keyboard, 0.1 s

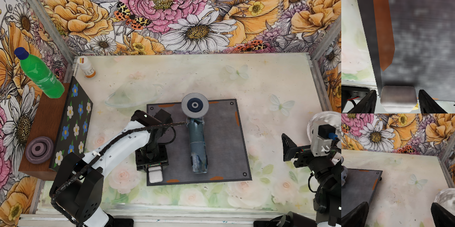R 358 687 259, -13 34 93, 99 1 14, 93. L -98 836 201, 3 95 -30, 99 2 16, 59. Camera 910, -4 89 45, 100 5 0

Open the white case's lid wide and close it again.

L> x5
